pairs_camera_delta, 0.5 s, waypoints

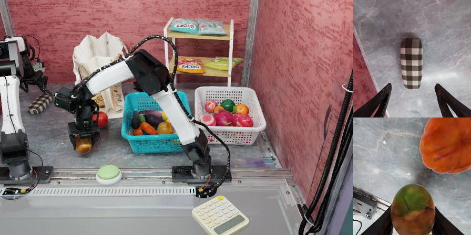R -345 104 1211, -19 82 54, 89 -9 44, 58. L -638 -122 1488, 4 72 69, 99 8 -14, 85. Camera 761, 0 -86 -52

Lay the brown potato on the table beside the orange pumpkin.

R: position x=+0 y=+18 z=+6 rotation rx=-0.3 ry=+0.9 rz=-0.6 grip=+17 | L: position x=+0 y=-1 z=+0 rotation rx=+0.2 ry=+0.2 rz=-0.2 grip=-1
